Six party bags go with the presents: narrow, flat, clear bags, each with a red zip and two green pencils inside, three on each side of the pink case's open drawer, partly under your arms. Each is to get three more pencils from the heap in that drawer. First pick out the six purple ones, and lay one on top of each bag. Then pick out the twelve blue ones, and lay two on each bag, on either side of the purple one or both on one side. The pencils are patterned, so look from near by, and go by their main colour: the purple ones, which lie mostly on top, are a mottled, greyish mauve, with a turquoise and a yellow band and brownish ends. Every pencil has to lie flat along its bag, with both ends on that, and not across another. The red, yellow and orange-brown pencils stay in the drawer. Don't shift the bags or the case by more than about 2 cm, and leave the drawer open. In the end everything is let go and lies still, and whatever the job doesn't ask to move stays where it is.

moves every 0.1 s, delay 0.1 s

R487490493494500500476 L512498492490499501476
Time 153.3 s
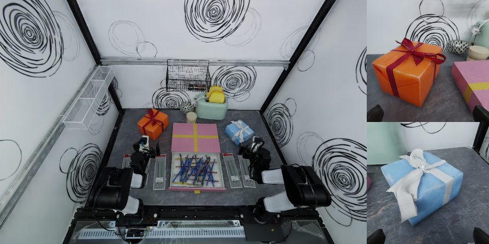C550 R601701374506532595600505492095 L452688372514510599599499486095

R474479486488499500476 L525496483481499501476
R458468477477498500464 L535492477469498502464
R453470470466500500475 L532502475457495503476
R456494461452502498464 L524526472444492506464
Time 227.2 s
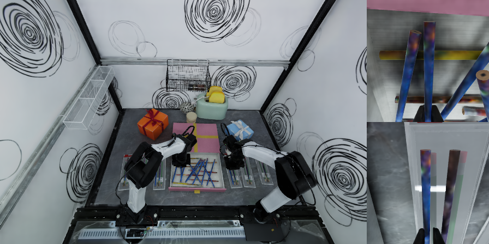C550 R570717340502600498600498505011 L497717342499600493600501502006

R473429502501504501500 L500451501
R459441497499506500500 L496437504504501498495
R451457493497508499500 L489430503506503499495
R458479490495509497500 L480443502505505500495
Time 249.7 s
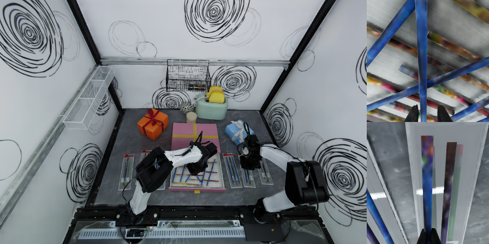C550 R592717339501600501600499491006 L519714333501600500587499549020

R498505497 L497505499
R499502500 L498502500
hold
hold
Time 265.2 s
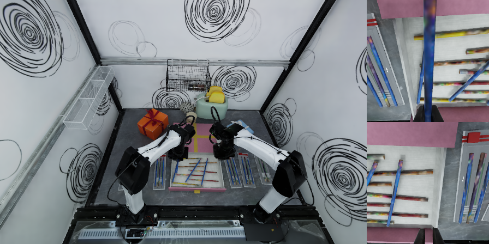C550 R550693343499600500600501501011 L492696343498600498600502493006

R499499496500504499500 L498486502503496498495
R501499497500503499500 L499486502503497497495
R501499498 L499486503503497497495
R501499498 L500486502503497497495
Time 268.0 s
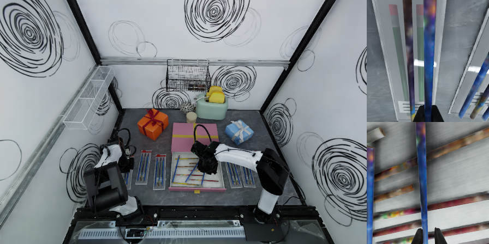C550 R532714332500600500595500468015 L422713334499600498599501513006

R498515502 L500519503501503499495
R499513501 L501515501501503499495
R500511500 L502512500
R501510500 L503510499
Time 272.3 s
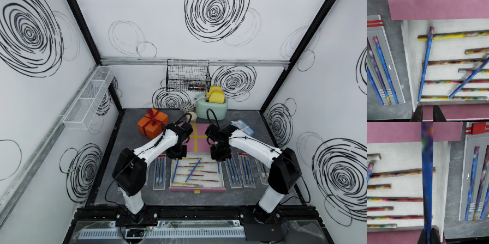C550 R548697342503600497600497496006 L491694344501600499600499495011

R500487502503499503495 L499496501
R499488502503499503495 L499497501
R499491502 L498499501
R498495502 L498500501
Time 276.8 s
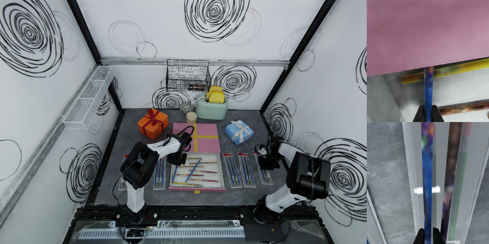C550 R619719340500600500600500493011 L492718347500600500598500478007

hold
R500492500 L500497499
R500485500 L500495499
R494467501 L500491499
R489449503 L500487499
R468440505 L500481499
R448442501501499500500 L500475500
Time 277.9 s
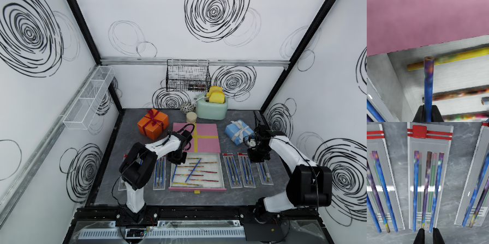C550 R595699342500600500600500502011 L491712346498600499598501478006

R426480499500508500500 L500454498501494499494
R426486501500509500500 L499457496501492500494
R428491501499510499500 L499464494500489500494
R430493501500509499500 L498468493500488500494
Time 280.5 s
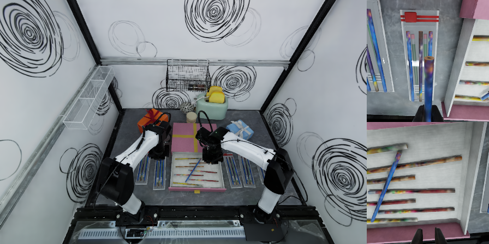C550 R534696337502600498599498488015 L466694343500600499600500506006

R455519493502534501500 L426515501501505500494
R461524495502536501500 L426517501501505500494
R464527498502537501500 L426518501502506500494
R474529501502529501500 L428523501502506500494
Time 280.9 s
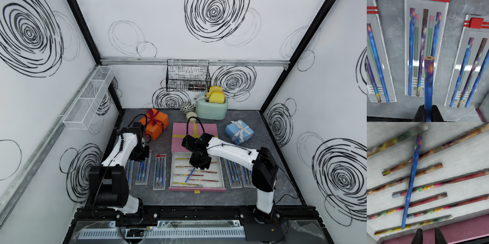C550 R520702333502600498592497461015 L440697343500600499599500512006

R481528503502520501500 L428528501501505501494
R489525505502512501500 L439536501500506501494
R494524505502507501500 L449542502499506500494
R498523503501504500500 L468541502500506500494
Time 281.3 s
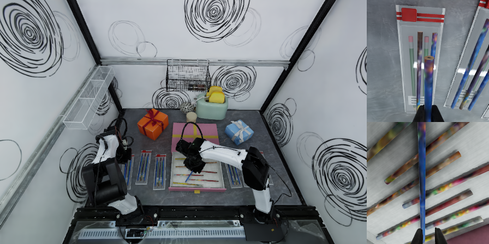C550 R514710333501600499583499444015 L417704342500600500599500515006

R500522502 L481539504501506500494
R500519502 L491533504501505501494
R501517501 L495528504501504500494
R501515501 L496523503501503500494
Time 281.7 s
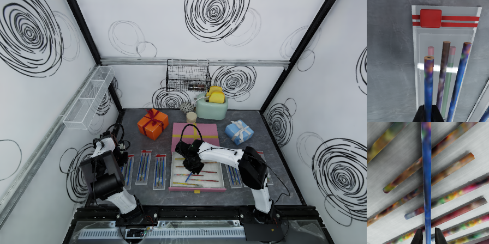C550 R513714334500600500582500442015 L412713342500600499599500512006

R502514501 L497520501
R502512500 L498516499
R503510500 L499513498
R504509499 L499511498
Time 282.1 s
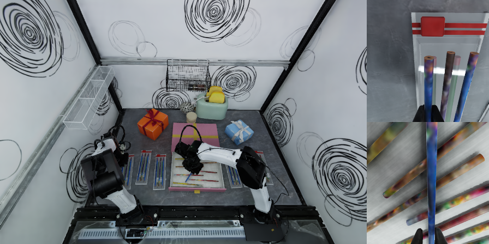C550 R512716335500600500582500442015 L411716343499600501599501510006

R504508499 L500511497
R504508499 L500511496
R505508499 L501509496
R505507499 L500505498
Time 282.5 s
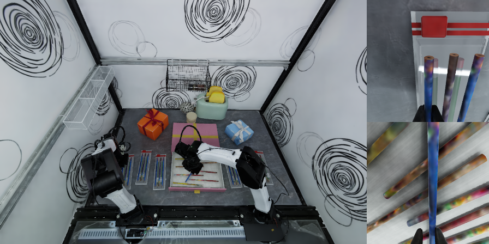C550 R512717335500600500582500442015 L411718343499600500600501510006

R504505500
R502502501
hold
hold
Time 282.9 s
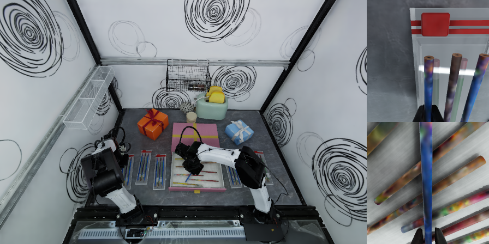C550 R513718334501600499581499442015 L411719343499600500600501509006

hold
R501500501500500499484 L501500500500500500514
R501500501500500500484 L501500500500500500505
R501500500500500500495
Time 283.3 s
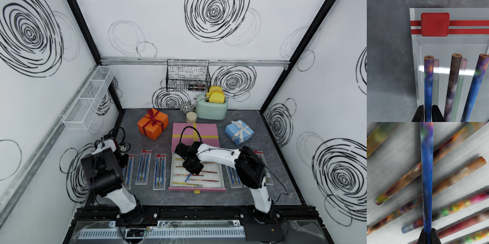C550 R513718334501600499581499442006 L411719343500600500600500509012

R501500500500500500495 L501500500500500500495
R501500500500500500495
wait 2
R500493500 L500496500
R500486500 L500492500
R503470501 L500486500
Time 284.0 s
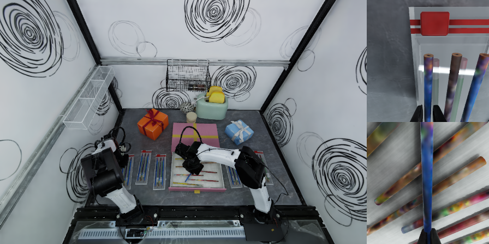C550 R513718334501600499581499442006 L411719342500600500600500509011

R505454501 L500479501
R517440506501488501495 L499467502
R533432509501476502495 L498457504
R554437513501465502495 L498449503502500501521
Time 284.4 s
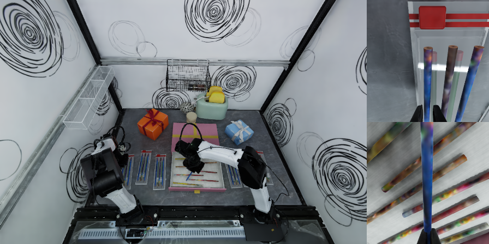C550 R515710335503600498584496446006 L411715342501600498600500509011

R565447514501458502495 L500445501501500501521
R568465511501460501495 L502451497500500500532
R567478509500463500495 L503456494499499500521
R552485507500471500495 L504465493499499499532
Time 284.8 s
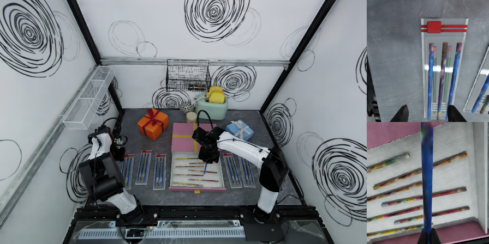C550 R535697340502600499596498473006 L410702344499600501600501509046

R538487507501477502495 L503469494499499500522
R519488503502483502495 L503477495500499500511
R507489501502489503495 L502483496
R500488500503493503495 L501487498
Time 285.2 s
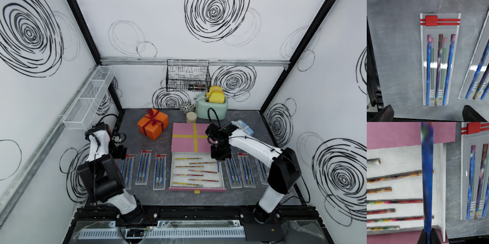C550 R548696342503600497600496491006 L410696343501600499600500509073

R499489499502495503495 L500488500
R498489499502497503495 L500488501
R499489499502498503495 L499488501503499502500
R499490499502498503495 L499489501503500501500
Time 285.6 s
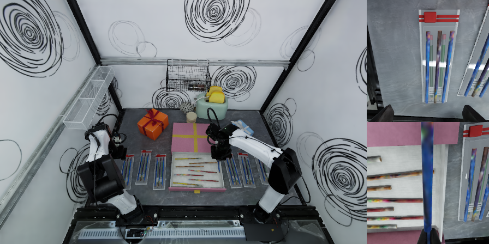C550 R549696342503600498600497495006 L411695342501600498600499509073

R499492499502499502495 L499492501
R498496499 L500497501
hold
hold
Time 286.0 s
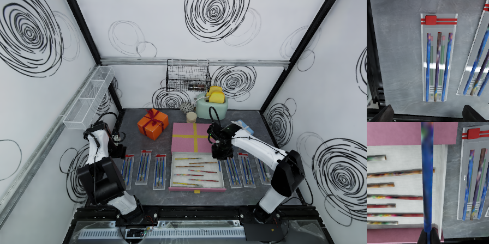C550 R549693342501600500600499497006 L410692343500600501600500510073

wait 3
R515502500
R532503500
R555505498
R569504499
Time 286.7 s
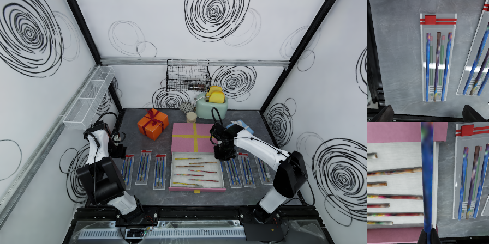C550 R554694341502600499600498495006 L411692343500600501600500510073

R574506499501498501495
R574508500501496501495
R573511500501494501495
R573512500501493501495
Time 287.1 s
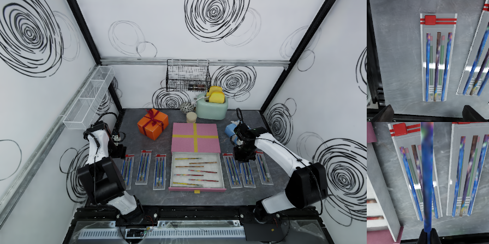C550 R580695340502600498599498489006 L411692343500600501600500510073

R573514500502492501495
R573516501502492501495
R571521501502491500495
R570525502502491500495
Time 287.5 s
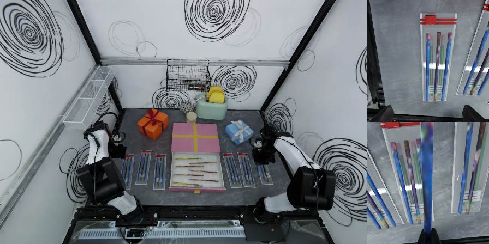C550 R606699338501600498599499486006 L411692343500600501600500509073

R560534502500491500495
R551539502500492501495
R532539503500492500495
R519536505501493500495
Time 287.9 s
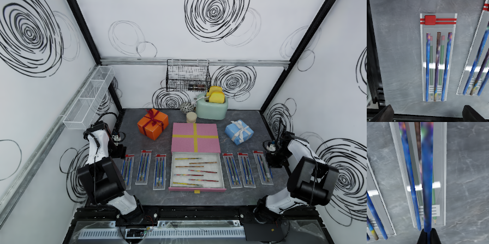C550 R625707337500600498599500487006 L411692343500600501600500509073

R509531505502494500495
R506526505502496500495
R504521503
R503518503
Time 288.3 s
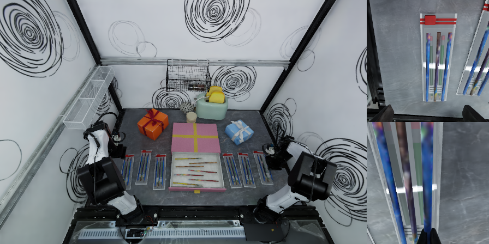C550 R628715338500600498600500493006 L411692343500600501600500509073

R502514501
R501511500
R500509499
R500509498
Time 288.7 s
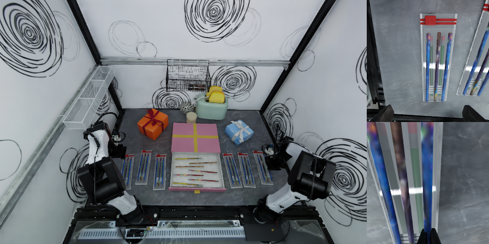C550 R629717339501600500600499493006 L410692343500600501600500509073

R499509498
R499509497
R499507498
R499504499
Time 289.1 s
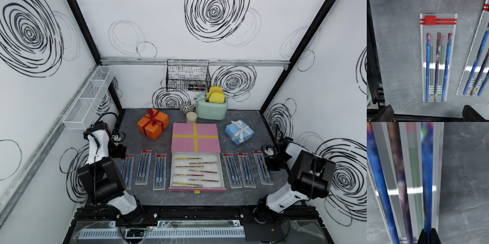C550 R629719338500600499600500493006 L410692343500600501600500509073

hold
hold
hold
hold
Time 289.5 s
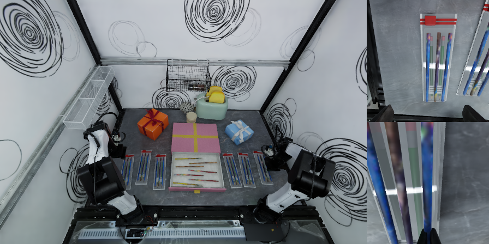C550 R628719338500600499600500493006 L410692343500600501600500509073

R500500499499500500514
R500500499499500500506
hold
hold
hold
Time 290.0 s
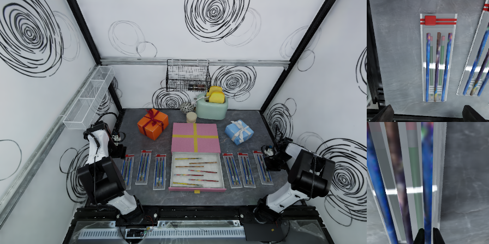C550 R628719338499600499600501493011 L410692343500600501600500509073

hold
hold
R501493501 L500500500500500500521
R501486501 L500500499499499500521
R501471501 L500500500499500500512
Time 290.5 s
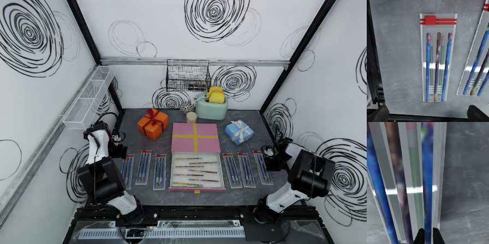C550 R628719338499600498600501493011 L410692343500600501600500509088

R501456502
R501441501501500499520
R499432498501500499520
R498440493500500500532
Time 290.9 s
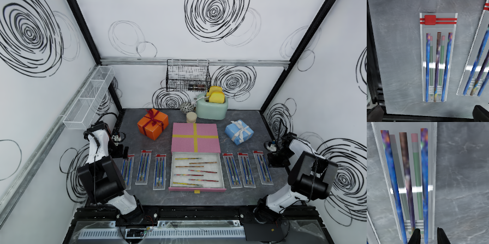C550 R630708341500600500600500493025 L410693343500600500600500509094

R496452489498500500522
R494472487496500501511
R495484489497500501500
R497490492
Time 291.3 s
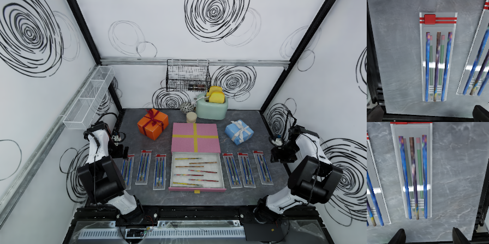C550 R629696340500600500600500493052 L411693342501600499600500509094

R498491495
R500491497
R500491498
R501491499
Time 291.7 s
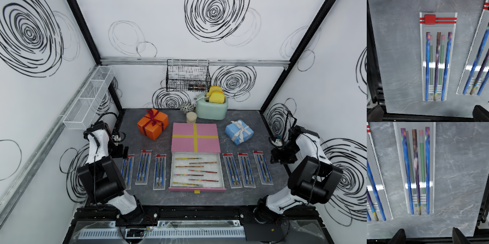C550 R629695339499600498600501493052 L410693343500600500600500509094

R501493500
R501496501
hold
hold
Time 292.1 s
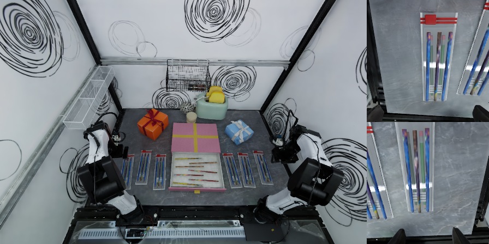C550 R629693339500600499600500493052 L410692343500600500600500509094

hold
hold
hold
hold
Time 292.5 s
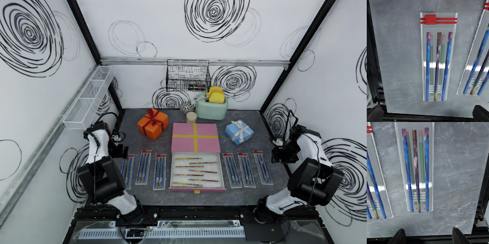C550 R629693339500600499600500493052 L410692343500600500600500509094

hold
hold
hold
hold
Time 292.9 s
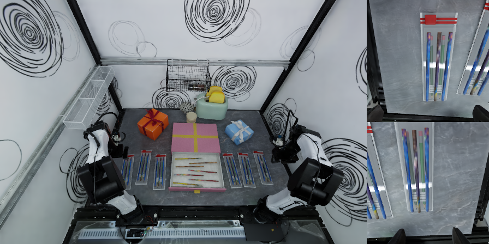C550 R629693339500600499600500493052 L410692343500600500600500509094

hold
hold
hold
hold
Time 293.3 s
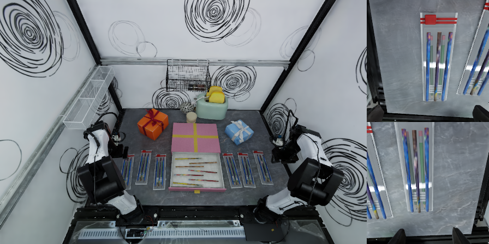C550 R629693339500600499600500493052 L410692343500600500600500509094

done
